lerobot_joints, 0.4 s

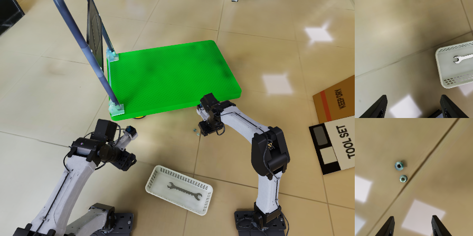R joints 25 116 92 -54 0 0, 394 -124 81, 18 9 -98, 42 -91 -1, 50. L joints -12 63 60 -68 12 20, 215 226 187, 27 -28 -92, -58 -81 7, 71. Camera -98 38 931, 56 -2 -83, -2 -100 1
{"right_j1.pos": 25.4, "right_j2.pos": 116.3, "right_j3.pos": 92.2, "right_j4.pos": -54.2, "right_j5.pos": -0.3, "right_j6.pos": 0.3, "right_grip.pos": 53, "left_j1.pos": -12.4, "left_j2.pos": 63.0, "left_j3.pos": 60.5, "left_j4.pos": -67.9, "left_j5.pos": 12.3, "left_j6.pos": 19.9, "left_grip.pos": 75}

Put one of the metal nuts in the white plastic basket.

{"right_j1.pos": 27.4, "right_j2.pos": 122.7, "right_j3.pos": 97.2, "right_j4.pos": -53.4, "right_j5.pos": 0.0, "right_j6.pos": 0.3, "right_grip.pos": 50, "left_j1.pos": -5.9, "left_j2.pos": 69.1, "left_j3.pos": 70.8, "left_j4.pos": -72.5, "left_j5.pos": 1.7, "left_j6.pos": 3.7, "left_grip.pos": 78}
